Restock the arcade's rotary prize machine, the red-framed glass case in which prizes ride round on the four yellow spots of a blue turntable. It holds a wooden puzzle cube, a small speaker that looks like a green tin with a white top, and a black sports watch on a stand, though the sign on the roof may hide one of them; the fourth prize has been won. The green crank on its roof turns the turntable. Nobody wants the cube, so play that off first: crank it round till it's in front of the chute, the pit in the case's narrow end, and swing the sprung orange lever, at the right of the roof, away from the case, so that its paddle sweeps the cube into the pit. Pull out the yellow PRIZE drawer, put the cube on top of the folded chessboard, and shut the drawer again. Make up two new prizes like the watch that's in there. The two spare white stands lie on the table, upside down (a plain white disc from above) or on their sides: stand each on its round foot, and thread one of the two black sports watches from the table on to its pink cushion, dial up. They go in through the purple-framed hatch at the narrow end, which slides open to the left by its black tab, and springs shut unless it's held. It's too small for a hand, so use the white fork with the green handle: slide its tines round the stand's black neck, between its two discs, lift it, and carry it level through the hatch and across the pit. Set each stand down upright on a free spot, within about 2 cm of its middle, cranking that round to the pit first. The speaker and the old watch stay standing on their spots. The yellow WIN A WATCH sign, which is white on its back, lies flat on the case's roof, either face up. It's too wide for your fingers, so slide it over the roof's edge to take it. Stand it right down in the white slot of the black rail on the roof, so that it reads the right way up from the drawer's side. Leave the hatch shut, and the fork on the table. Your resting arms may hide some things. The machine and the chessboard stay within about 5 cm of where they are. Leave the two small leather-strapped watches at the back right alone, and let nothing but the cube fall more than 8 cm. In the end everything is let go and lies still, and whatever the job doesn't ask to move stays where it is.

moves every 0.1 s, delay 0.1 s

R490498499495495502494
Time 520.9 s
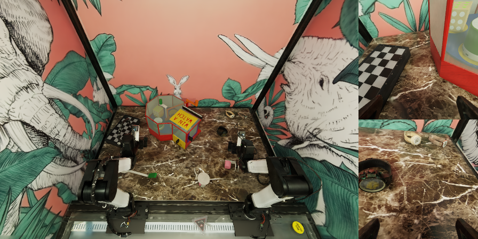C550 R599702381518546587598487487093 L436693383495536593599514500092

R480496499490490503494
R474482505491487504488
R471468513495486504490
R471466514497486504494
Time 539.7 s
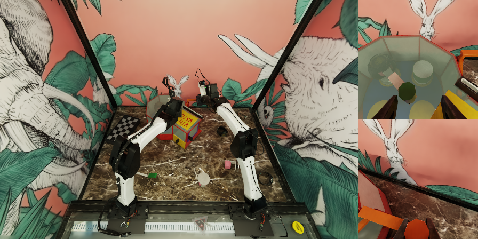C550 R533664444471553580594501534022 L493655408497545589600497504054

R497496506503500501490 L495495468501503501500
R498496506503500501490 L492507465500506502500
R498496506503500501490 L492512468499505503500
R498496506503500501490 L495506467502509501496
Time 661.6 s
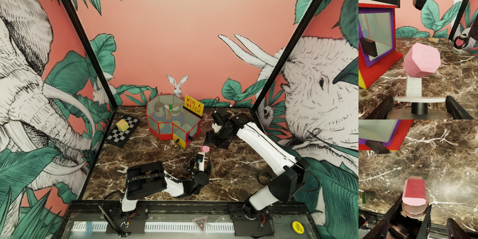C550 R542672350473595514596528492071 L537688343531515594595484471065

R495501504
R495501503
R496501503
R497501502
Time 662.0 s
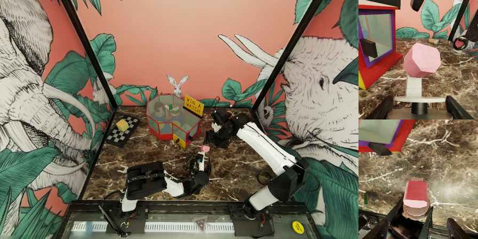C550 R541671351472595515595530492071 L537687343531515594594484471065

R498501501
hold
hold
hold
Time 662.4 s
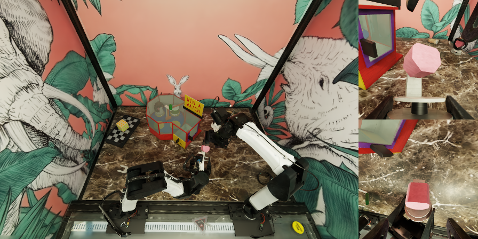C550 R541672351471595514595530492071 L537687343531515594594484471065

hold
R495508504501502498500
R490517508502504496500
R489528508501503495500
R493536505499503494500
R500532504499503495500
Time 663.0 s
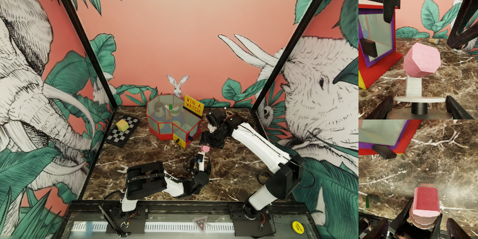C550 R536678352473595514596528491071 L537688343531515594594484471065

R502524504500503496500
R502516504501502498500
R503514502
R504512500500501497500
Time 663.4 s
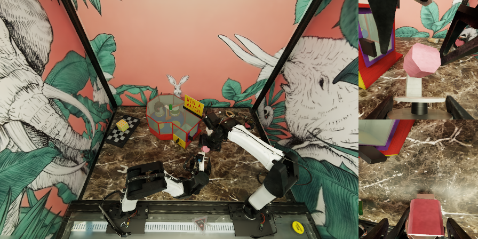C550 R535683353474596514596527490071 L537688343531515594594484471065

R504509500500501497500
R504506500500501497500
R505506500500501497500
R505506499500501497460
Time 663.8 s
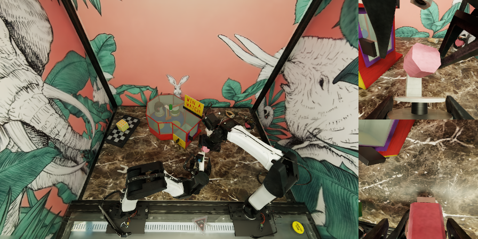C550 R535684353474596514596527490071 L537688343531515594594484471065

R505506499499501497460
R504506499499500497477
R500503499499500500492 L503499499
R500503498499500500492 L503499499
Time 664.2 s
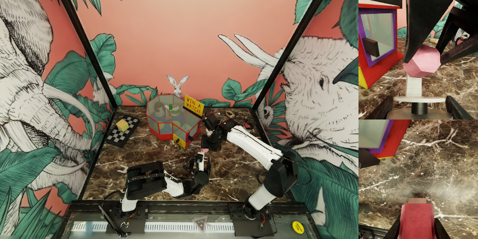C550 R537685353477596515596525489038 L536688343530515594595484473065

R500502498499500500492 L502499499
R500502499 L502498500
L502498500
R500501499 L502498500501501499527
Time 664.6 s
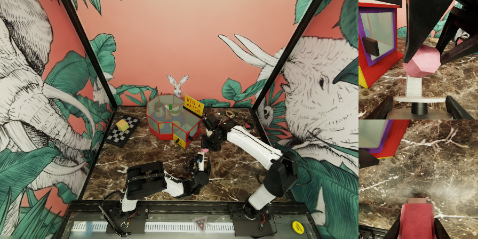C550 R537685353477596515596525489038 L536688343530515594595484472069

R500501499 L502498500501501499527
L501498500501500500519
R500497500
R500496500 L498502501
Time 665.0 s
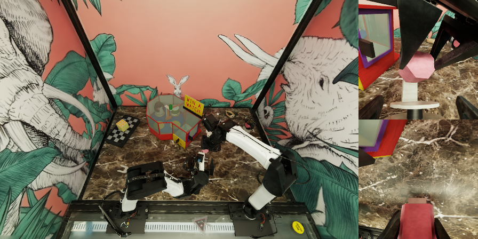C550 R537686353478597513596524488038 L537687343533514593594483470091

R500496500 L498502501
R500496500 L492501493500497501500
R500496500 L487500485500496502500
R500496500 L484499475500497502500
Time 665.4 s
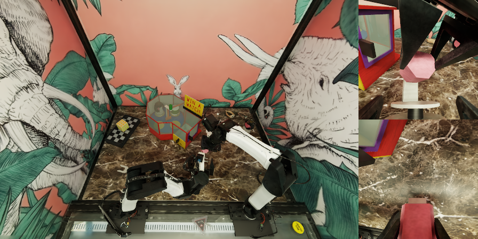C550 R537686353478597513596524488038 L537688342532514594594485471091

R500497500 L481496469
R501496507504499500490 L483489470500498498500
R501496513507499500490 L486486472499498496500
R504496525513499499490 L488490483499498497500
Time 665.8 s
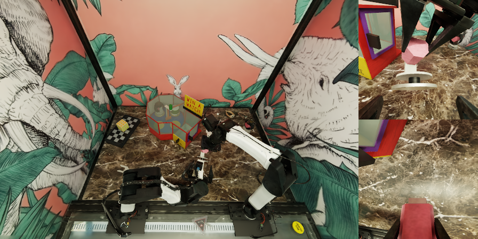C550 R536686354477596515596524489038 L534686330534515593594485468091

R507496537518499498490 L489495493499497498500
R513498546522499497490 L489499500500497499500
R518499551524500495490 L491500501500497500500
R519498549523500495490 L492499501
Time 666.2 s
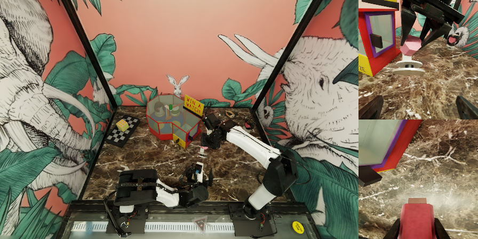C550 R539687363479594527597524493038 L533686329533515593594485469091

R518496550524500495490 L493497501
R518495552526500495490 L494498501
R517494549524500495490 L496498501
R518493552525501495490 L498498501
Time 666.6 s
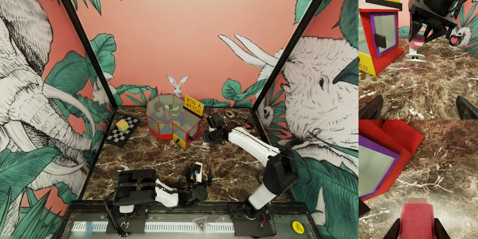C550 R544689375483589543598520496038 L532685329531514594594485471091

R518490555527501495490
R517493551525501495490
R518494552525501494490
R518494554526501494490
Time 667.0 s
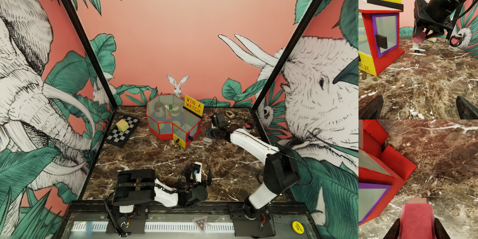C550 R549687387486579560598518499038 L532685329531514594594484471091

R517496550524501494490
R519498551524501493490
R520497553526502493490
R518495549524502494490
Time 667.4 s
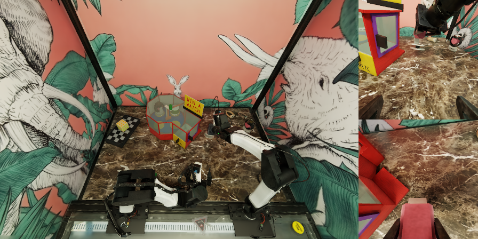C550 R555688399490567574599513502038 L532685329531514594594484471091

R520496549524502494490
R521495550525502493490
R519495544523502494490
R519501538520503494490
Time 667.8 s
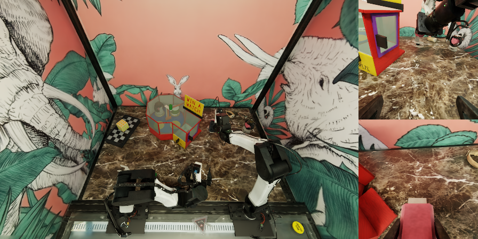C550 R560691411494554584600508503038 L532685329531514594594484471091

R517502533517503495490
R516502530516503496490
R514500523513502497490
R511501516510502497490
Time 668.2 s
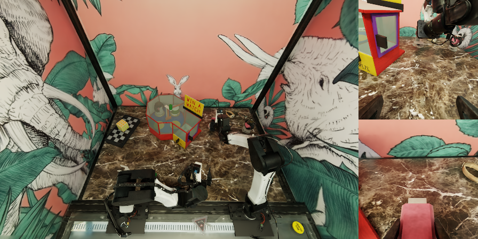C550 R564694419496546589600504502038 L532685329531514594594484471091

R507501510508502498490
R505506507506502498490
R506509506504502498490
R507510505503502498490
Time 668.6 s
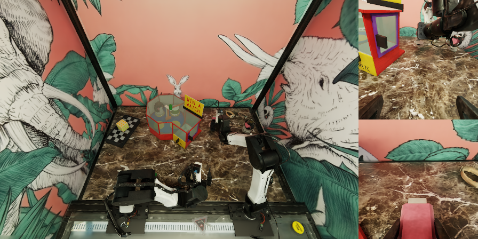C550 R564696419496544590600503502038 L532685329531514594594484471091

R507509505503502498490
R506508505503502498490
R506509505503502498490
R506506505503502498490
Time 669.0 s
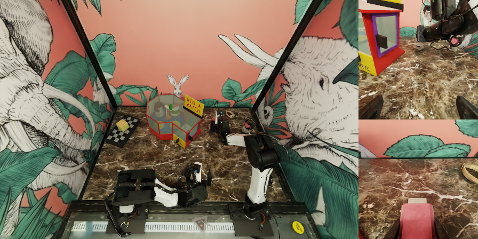C550 R564698419497545589600503502038 L532685329531514594594484471091

R507504505504502498490
R506501505504502499490
R506501505504502499490
R507501505504502499490
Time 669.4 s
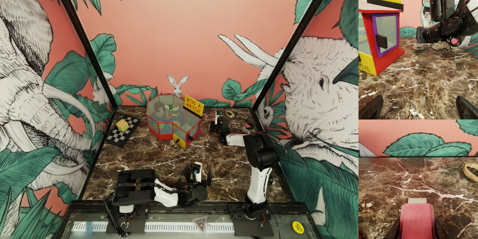C550 R564699420497545589600503502038 L532685329531514594594484471091

R507501505504502499490
R506501504503502499490
R504499503502502499490
R502497502
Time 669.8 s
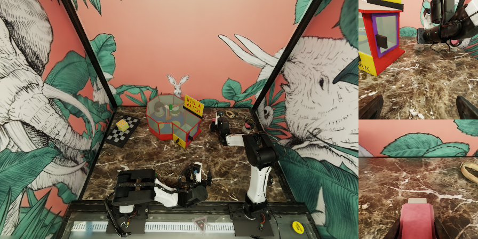C550 R566700420499543590600502501038 L532685329531514594594484471091

R500497501
hold
hold
hold
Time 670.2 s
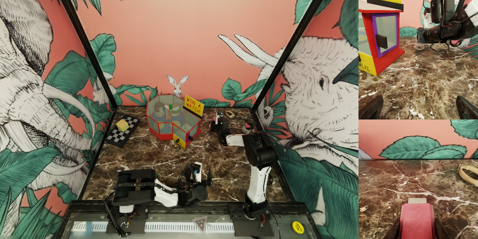C550 R566699421499542591600502500038 L532685329531514594594484471091

hold
R500503499501498501490
R500505498501498503490
R499508496501497502490
R499511496500498502490
R498508497
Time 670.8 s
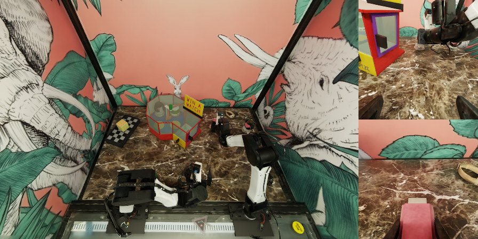C550 R567701420499541591600502500038 L532685329531514594594484471091

R497504499
R497504499
R497504499
R497504499499498501533
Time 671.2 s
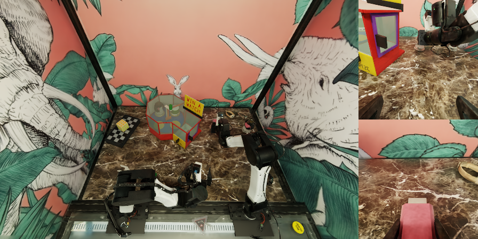C550 R567701420499540591600502500038 L532685329531514594594484471091

R497504498499498501533
R498504498498498501522
R499505498
R500505498
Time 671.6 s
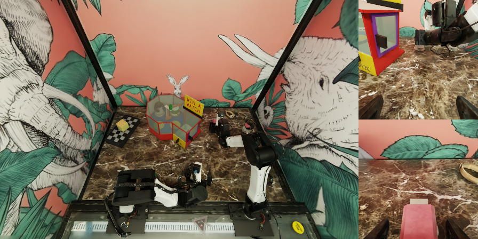C550 R566701420497540592600503502069 L532685329531514594594484471091

R501505498
R502501485497501500500
R504498473497502500500
R506493462495505503500
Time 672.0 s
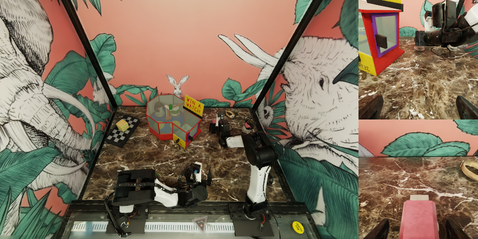C550 R567706416497545589600503502069 L532685329531514594594484471091

R507477463498507506500
R508470470499511511500
R509475472497514514500
R512485473493517516505
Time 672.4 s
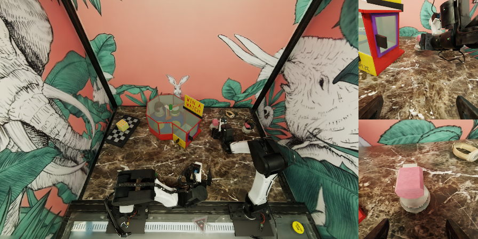C550 R570701405499548588599510495069 L532685329531514594594484471091

R514491472491519517505
R514493471490520517505
R515493470490520518500
R516493469489520518500
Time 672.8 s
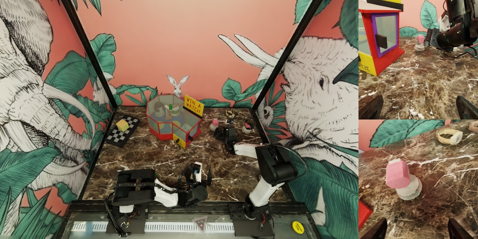C550 R574700396505558581593527475076 L532685329531514594594484471091

R516494468489520518500
R518494468489521518500
R518494467489521518500
R519494467489521518506
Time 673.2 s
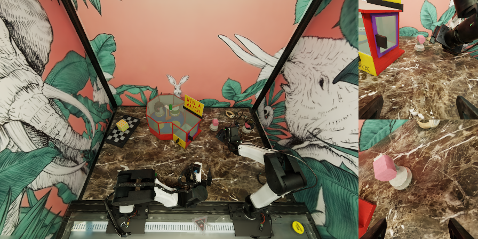C550 R578700387508566575582538458076 L532685329531514594594484471091

R517493467490520518506
R516493467490519518505
R515493467490518518500
R515494466489518519500
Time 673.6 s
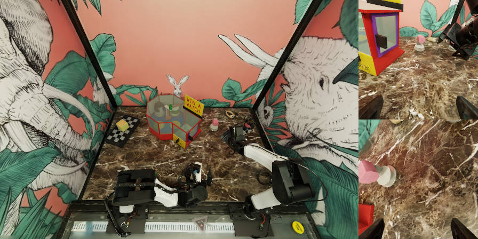C550 R583699378509575566565546440082 L532685329531514594594484471091

R515494466489518519500
R515493465489518519505
R515492465489517519505
R515492464490516519505
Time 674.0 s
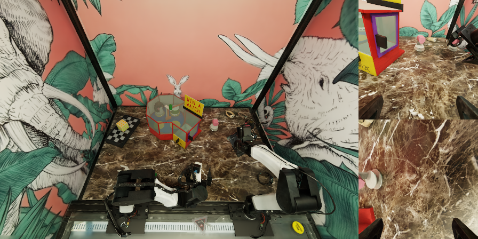C550 R589700368506583556544548424087 L532685329531514594594484471091

R514492463490516519500
R515493461490515519500
R515496459489514519500
R517499456489513518500
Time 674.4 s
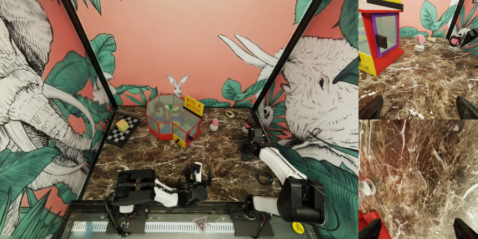C550 R596699358500588548520547414089 L532685329531514594594484471091

R517501454489511518500
R509501463491507513500
R508502463492505512500
R509503462492504512500
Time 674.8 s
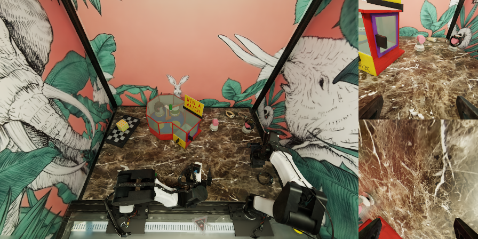C550 R602700347493591541500542409089 L532685329531514594594484471091

R512503463493505511500
R515503461493505510500
R514503461493504511500
R515504460493504511500
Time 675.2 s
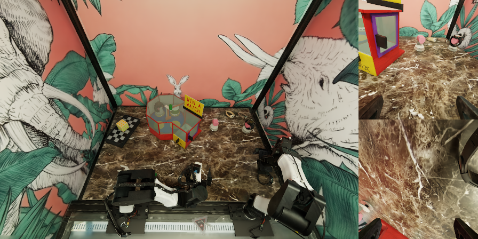C550 R612702335488592537483535408089 L532685329531514594594484471091

R517506460492505512500
R514505464493504511500
R512502470494503510500
R510497477496502508500
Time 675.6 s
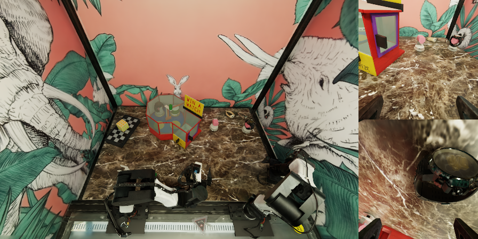C550 R619706324482593532469526408089 L532685329531514594594484471091

R504494486498499505500
R502494488498499505500
R502494489498500504500
R503494489498501505500
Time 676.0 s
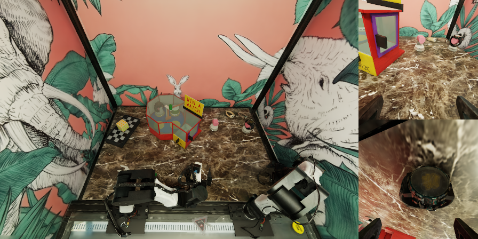C550 R622706321480593531466523409089 L532685329531514594594484471091

R503494490499501504500
R501494491499501504500
R501494492499500504500
R501494493499501504500
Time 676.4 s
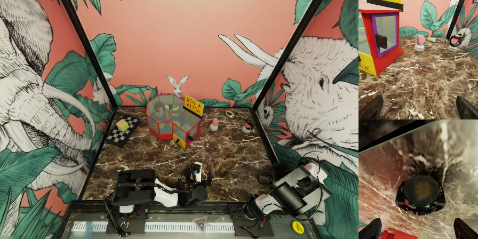C550 R625707318479593531462521410089 L532685329531514594594484471091

R501494493499501504500
R498493495499500503500
R496493496499499503500
R495492498499498503500
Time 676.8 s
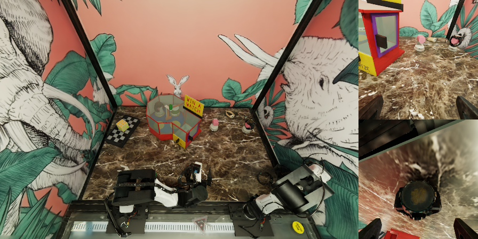C550 R626707317479593531460520411089 L532685329531514594594484471091

R495492498499498503500
R495493498499498503500
R494493498
R494494498
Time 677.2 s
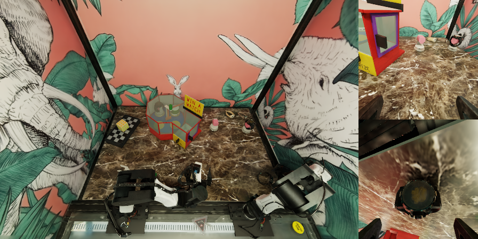C550 R626706317478593530461520410089 L532685329531514594594484471091

R495496498
R497497499
R499498500
hold
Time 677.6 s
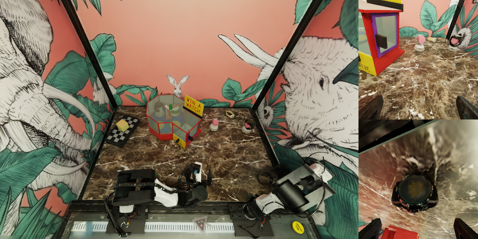C550 R625705316475592529461518410089 L532685329531514594594484471091

hold
hold
R503512507502501497500
R505524514503502495500
R500531514502502497500
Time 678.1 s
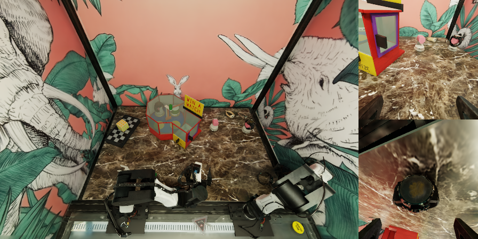C550 R625707317477592531461520410089 L532685329531514594594484471091

R495532512
R496525508500502500500
R496519505499502501500
R498513503
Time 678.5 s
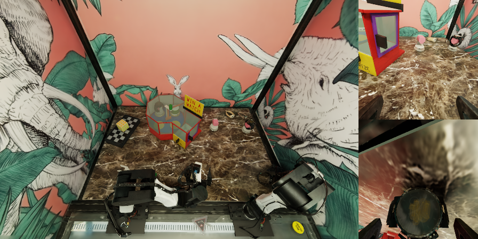C550 R624714320477592531462521410089 L532685329531514594594484471091

R497510502
R497508500
R496508499
R496508499499501501471
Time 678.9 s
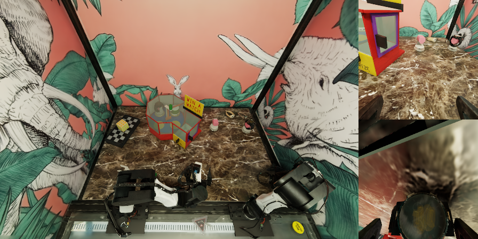C550 R624714321478592531461521410089 L532685329531514594594484471091

R495507499499501502471
R496506499499501501484
R497505499499501501492
R497505499499500501492
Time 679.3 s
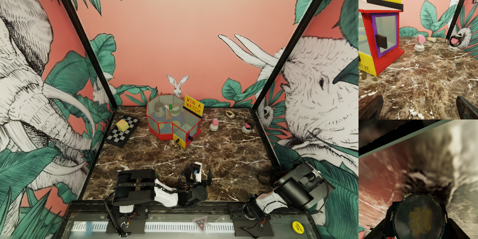C550 R624715320478592531460521411069 L532685329531514594594484471091

R497504499499500501492
R497493499
R497481499
R497476507502497495490
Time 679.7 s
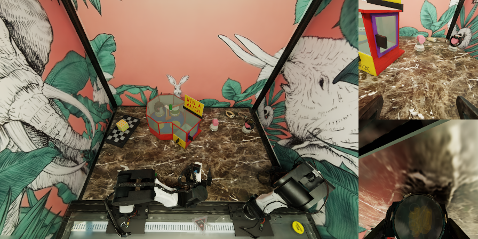C550 R623715320477592531460520411069 L532685329531514594594484471091

R499471516504495489490
R495475526508490483490
R492481531509488481490
R489488533509486480490
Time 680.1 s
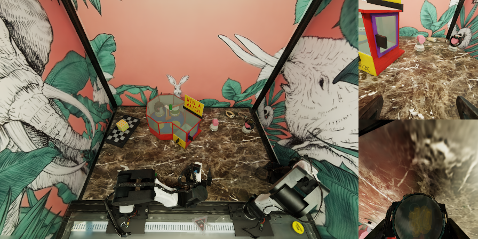C550 R618709329484593534476530408068 L532685329531514594594484471091

R488492533509487479490
R490492535510487478490
R492490537512487477490
R494488539514488476490
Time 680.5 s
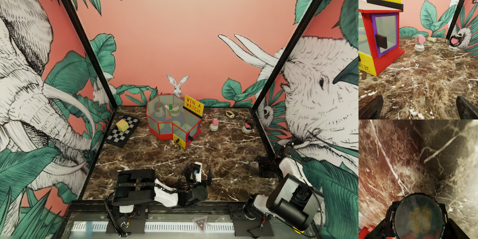C550 R611709337490592537497537407068 L532685329531514594594484471091

R494487541514488476490
R494486542515488476490
R495484544516488476490
R494483545517487477490
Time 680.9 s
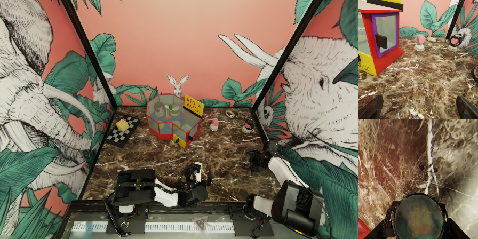C550 R604709347498589545522544413068 L532685329531514594594484471091

R494483546517487477490
R492483547517487477490
R491484547517486477490
R490482547517485476490
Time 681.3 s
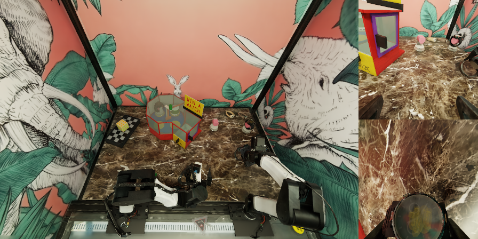C550 R597708358504584554544547423068 L532685329531514594594484471091

R490480548518485476490
R489479548519485476490
R488476550520485477490
R487474552520485477490
